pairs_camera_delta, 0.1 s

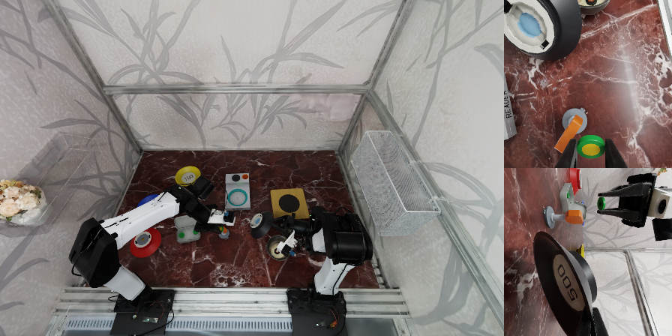R 78 216 855, -96 -14 22, -7 -66 -75, 3. L -127 231 822, 47 64 61, -19 75 -63, 23. Camera 905, -1 -63 -78

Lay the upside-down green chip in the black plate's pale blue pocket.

R: position x=+0 y=+0 z=+0 rotation rx=+0.0 ry=-0.1 rz=-0.1 grip=-3 | L: position x=+39 y=-16 z=+8 rotation rx=-3.2 ry=+9.4 rz=-6.1 grip=-4
